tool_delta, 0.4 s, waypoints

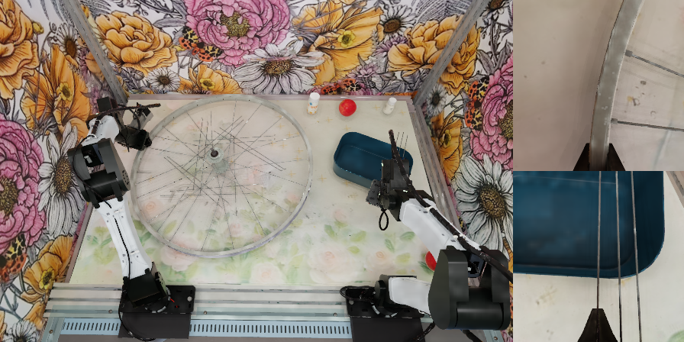R 378 850 415, 23 84 49, 91 -2 -40, 1. L -395 910 652, 26 89 39, 92 -10 -38, 12. Camera 928, 0 86 51, 100 1 0

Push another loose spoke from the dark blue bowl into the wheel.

R500500455501502500499 L502501497499501501495
